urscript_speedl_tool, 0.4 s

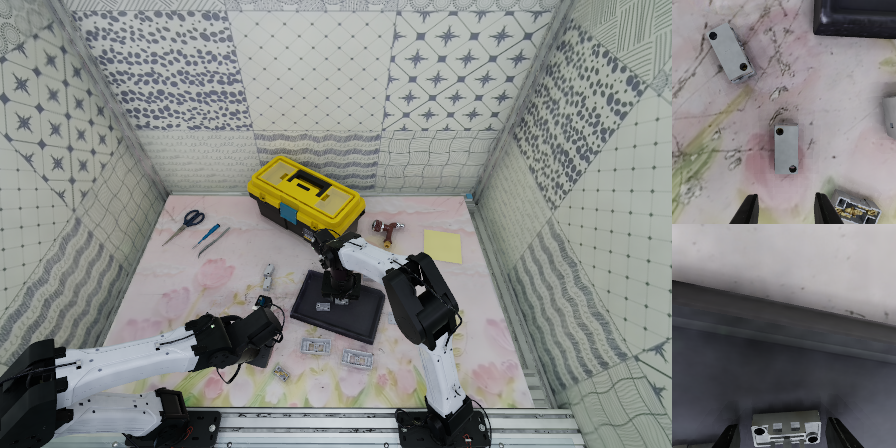R 16 858 428, 0 100 0, 99 0 -10, 48. L -185 815 277, 11 93 36, 96 -1 -27, 32. Camera 886, 0 77 63, 100 0 0

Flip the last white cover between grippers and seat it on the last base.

speedl(in_tool([-0.001, 0.000, 0.000, 0.00, 0.00, 0.00]), a=5) # right
rq_move(116) # right
speedl(in_tool([0.000, 0.000, 0.000, 0.00, 0.00, 0.00]), a=5) # left
rq_move(160) # left
